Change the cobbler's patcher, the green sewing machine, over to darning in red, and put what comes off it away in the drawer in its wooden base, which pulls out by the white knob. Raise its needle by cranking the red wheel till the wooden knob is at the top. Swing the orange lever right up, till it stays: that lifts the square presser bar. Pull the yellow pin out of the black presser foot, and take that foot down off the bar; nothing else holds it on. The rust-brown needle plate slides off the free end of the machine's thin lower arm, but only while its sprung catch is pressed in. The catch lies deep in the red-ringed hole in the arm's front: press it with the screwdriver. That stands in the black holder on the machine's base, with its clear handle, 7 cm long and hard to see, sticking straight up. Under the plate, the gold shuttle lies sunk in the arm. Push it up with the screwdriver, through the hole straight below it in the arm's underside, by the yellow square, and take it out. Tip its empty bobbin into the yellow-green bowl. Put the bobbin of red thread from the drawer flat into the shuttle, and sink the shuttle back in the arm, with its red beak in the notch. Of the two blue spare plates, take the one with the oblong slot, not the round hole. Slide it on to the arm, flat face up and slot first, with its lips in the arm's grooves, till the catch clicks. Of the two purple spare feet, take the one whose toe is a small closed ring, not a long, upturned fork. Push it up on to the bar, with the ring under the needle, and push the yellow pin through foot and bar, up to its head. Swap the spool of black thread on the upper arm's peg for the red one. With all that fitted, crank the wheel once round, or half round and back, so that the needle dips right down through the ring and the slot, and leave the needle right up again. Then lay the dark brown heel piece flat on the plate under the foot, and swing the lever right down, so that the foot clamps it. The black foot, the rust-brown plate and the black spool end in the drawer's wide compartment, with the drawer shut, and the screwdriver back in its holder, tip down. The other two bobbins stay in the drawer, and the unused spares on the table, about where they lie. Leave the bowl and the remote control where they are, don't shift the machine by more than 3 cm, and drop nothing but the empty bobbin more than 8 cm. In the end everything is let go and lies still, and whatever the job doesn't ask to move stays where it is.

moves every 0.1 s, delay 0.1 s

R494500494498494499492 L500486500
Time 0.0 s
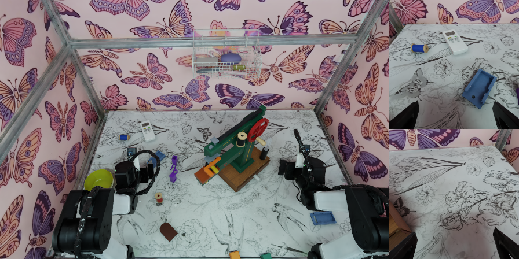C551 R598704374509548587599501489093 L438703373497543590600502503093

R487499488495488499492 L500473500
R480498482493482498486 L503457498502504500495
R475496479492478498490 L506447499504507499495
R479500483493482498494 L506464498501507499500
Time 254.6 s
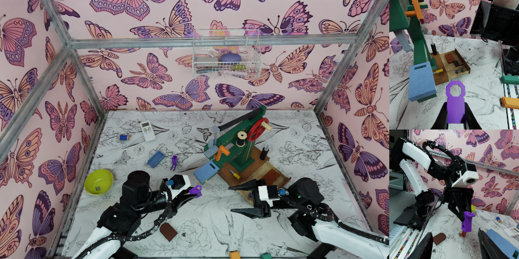C551 R523656314401490495497478598054 L498668324590528534534506406018

L524462481513516491490
L523461483513516490490
L517468489511512492490
L514471491510511492490
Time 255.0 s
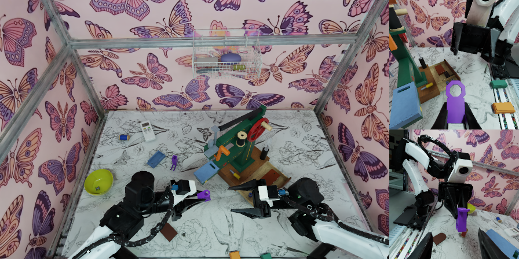C551 R523656314401490495497478598054 L505661318595520522520511403018

L513472491510510493490
L514472490510510493490
L512472491510509493490
L509475493509507494490
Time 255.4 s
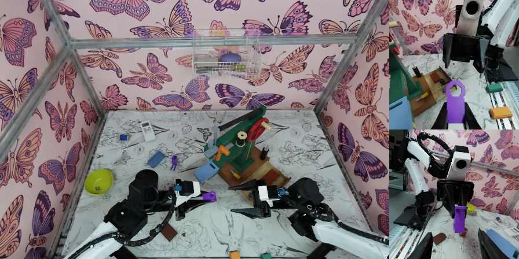C551 R523656314401490495497478598054 L509658315598516515512514402018

L508477494508506494490
L508478494508506494490
L508479494508507494490
L508478494507507495490
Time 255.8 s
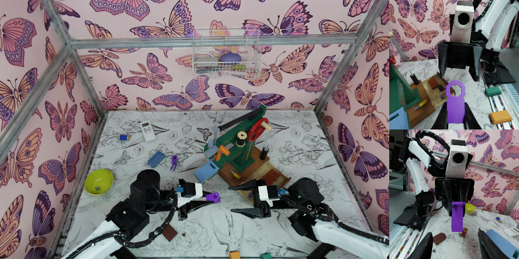C551 R523656314401490495497478598054 L511656314598513511509517402018

L507479495507506495490
L505481496507505495490
L503484497506503496490
L502486498505503497490
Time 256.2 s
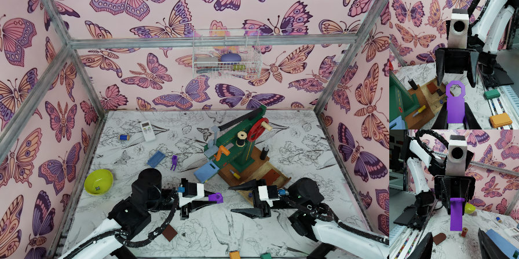C551 R523656314401490495497478598054 L512654313599511508506518402018

L501487498505502497490
L501487498505502497490
L501489499504502497490
L501492499503502498490
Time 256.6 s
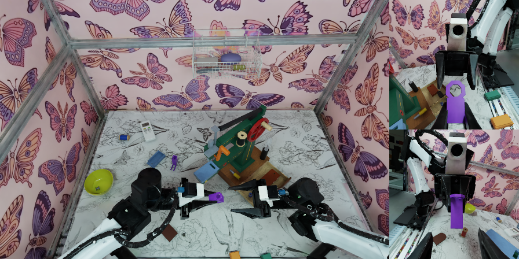C551 R523656314401490495497478598054 L512652313599510507505520402018

L501495499
hold
hold
hold
